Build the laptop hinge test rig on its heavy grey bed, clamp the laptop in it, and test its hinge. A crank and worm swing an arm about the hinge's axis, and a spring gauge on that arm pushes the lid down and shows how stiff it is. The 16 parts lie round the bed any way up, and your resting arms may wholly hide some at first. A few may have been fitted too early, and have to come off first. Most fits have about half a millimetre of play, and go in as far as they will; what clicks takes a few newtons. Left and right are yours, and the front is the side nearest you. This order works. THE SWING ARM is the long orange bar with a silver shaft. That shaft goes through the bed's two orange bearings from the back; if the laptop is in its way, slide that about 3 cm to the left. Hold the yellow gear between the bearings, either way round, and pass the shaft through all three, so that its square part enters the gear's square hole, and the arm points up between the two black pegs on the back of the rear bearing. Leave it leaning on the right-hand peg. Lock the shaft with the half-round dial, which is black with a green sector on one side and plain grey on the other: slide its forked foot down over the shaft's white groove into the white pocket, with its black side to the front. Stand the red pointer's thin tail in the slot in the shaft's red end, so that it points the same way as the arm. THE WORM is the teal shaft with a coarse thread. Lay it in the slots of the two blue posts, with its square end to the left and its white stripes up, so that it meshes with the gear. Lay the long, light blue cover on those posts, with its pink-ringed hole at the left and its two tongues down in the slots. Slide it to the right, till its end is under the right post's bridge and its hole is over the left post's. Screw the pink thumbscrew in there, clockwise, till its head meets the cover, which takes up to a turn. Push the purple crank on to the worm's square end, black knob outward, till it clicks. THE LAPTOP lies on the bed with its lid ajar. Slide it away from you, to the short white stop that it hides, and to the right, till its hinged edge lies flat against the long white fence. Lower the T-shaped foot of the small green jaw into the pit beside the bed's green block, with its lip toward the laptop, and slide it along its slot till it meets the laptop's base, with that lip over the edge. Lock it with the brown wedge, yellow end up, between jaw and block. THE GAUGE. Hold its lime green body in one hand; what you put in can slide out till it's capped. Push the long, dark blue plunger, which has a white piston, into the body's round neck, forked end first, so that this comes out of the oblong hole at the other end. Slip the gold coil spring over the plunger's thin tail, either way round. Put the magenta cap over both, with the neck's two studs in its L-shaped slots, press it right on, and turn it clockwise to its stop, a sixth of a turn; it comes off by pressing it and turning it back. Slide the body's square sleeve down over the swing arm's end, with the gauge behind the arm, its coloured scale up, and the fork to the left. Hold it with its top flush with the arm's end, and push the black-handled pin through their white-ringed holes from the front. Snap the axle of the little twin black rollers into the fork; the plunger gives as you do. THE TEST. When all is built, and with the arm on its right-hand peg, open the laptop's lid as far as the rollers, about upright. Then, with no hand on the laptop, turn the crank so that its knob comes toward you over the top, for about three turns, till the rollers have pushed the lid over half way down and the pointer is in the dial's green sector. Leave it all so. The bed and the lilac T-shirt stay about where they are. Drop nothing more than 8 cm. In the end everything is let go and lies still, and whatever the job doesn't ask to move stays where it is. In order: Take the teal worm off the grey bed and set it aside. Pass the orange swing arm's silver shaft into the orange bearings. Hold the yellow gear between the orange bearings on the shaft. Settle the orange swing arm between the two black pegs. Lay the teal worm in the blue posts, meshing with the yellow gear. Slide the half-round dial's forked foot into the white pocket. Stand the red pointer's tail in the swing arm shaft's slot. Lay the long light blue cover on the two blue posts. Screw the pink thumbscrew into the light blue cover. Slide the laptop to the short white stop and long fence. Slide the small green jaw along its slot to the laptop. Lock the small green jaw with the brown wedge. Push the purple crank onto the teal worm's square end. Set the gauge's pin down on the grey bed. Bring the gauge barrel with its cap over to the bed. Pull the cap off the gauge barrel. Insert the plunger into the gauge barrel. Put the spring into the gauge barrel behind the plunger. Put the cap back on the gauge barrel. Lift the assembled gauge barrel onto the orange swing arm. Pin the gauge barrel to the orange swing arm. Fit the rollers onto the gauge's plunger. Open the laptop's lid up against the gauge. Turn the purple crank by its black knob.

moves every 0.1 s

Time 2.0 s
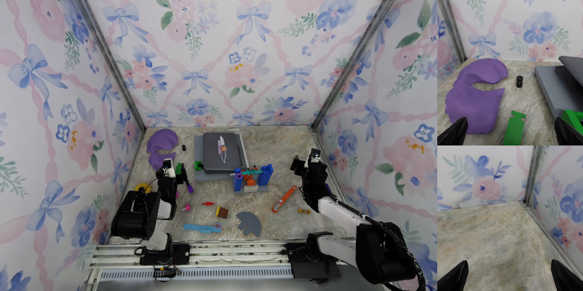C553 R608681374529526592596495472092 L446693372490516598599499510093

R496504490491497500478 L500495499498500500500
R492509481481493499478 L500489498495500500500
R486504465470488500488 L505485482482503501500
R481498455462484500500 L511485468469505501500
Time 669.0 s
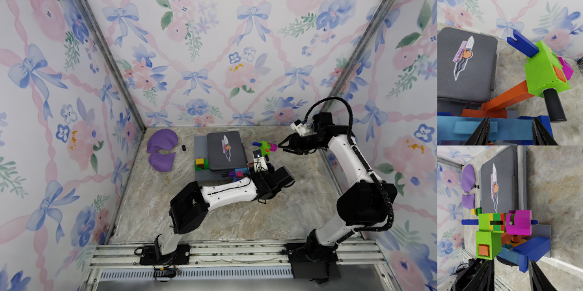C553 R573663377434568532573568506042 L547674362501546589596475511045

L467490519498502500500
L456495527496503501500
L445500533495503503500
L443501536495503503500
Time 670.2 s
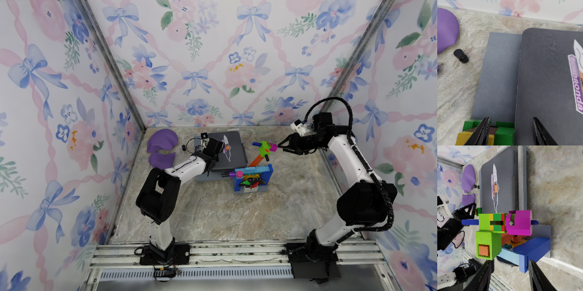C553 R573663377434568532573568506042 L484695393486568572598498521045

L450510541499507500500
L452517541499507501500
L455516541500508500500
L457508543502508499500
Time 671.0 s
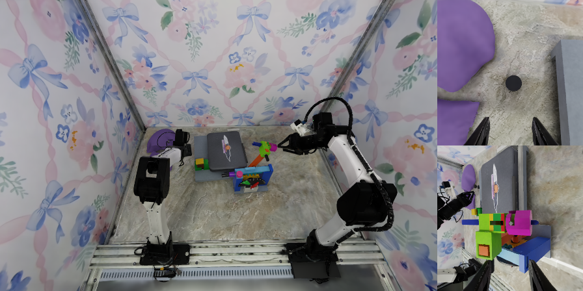C553 R573663377434568532573568506042 L450710409486575564598503518045

L497487521507505499500
L502483518508504498500
L504482516508503498500
L504482515508502498500
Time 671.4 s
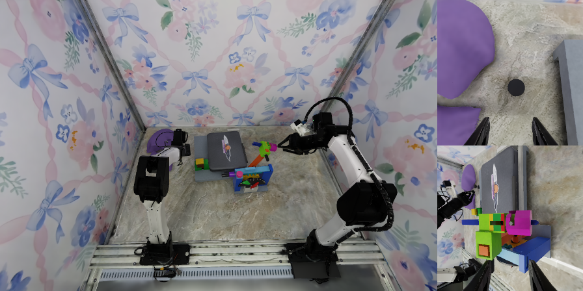C553 R573663377434568532573568506042 L449711410488575564599503515045

L503482515508501498500
L503482515508501498500
L502484513507501499500
L501488509505501499500
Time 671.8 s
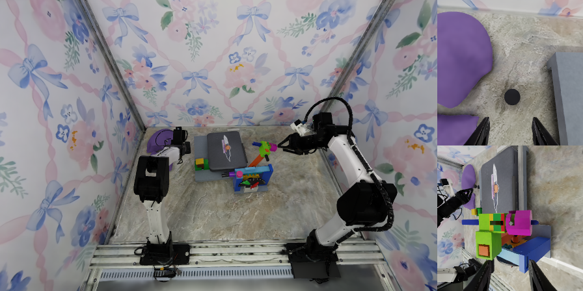C553 R573663377434568532573568506042 L450708413489572568599501514045

L500494504
L499497501
L499498500
hold
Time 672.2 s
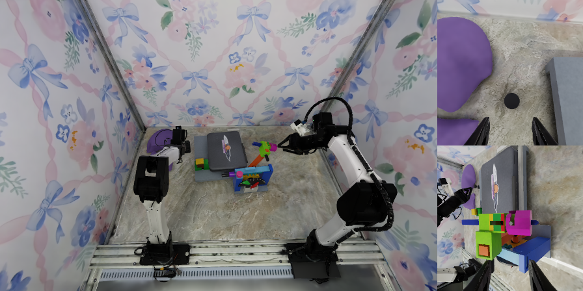C553 R573663377434568532573568506042 L450707414490571570599500514045

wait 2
L500503502
L500508506
L499514510
L499520512
L498523510
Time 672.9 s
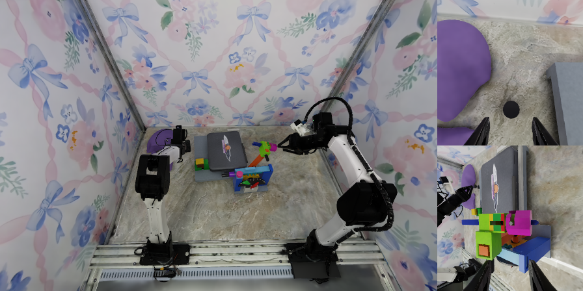C553 R573663377434568532573568506042 L449710417490570570599500514045

L499519507
L499514507
L500511507
L499512507
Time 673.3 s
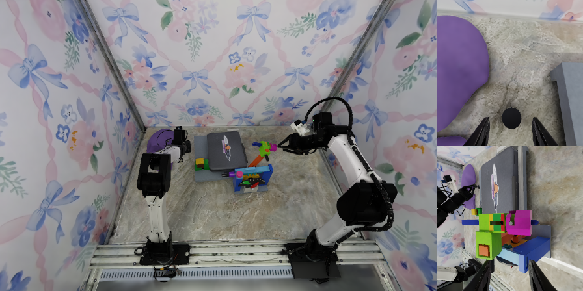C553 R573663377434568532573568506042 L449713419490570570599500514045

L499514506
L499513504
L499513503
L500512504
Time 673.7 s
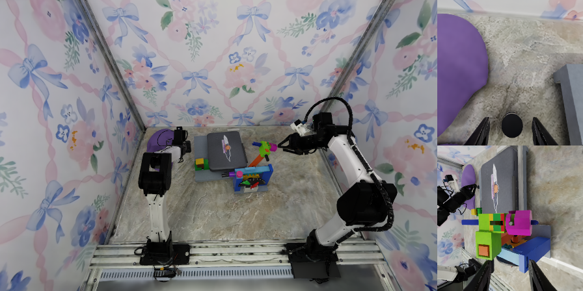C553 R573663377434568532573568506042 L449715420490570570599500514045

L500511503
L500510502
L499509500
L499508500
L499508500
L500508500
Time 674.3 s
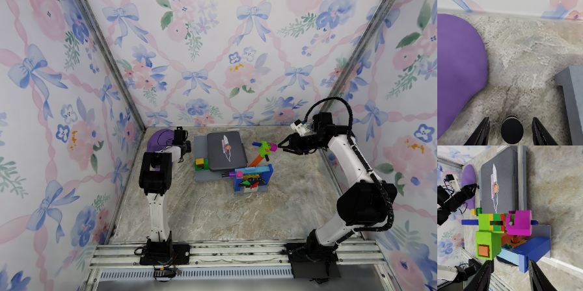C553 R573664377434568532573568506042 L449716421490570570599500514045

L500507499
L500505499
hold
hold
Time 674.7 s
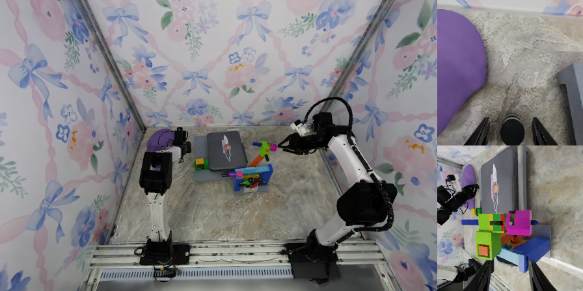C553 R573664377434568532573568506042 L449717421490571570599500514045

hold
L500501499499500500464
L500501499499500500464
L500501499499500500480
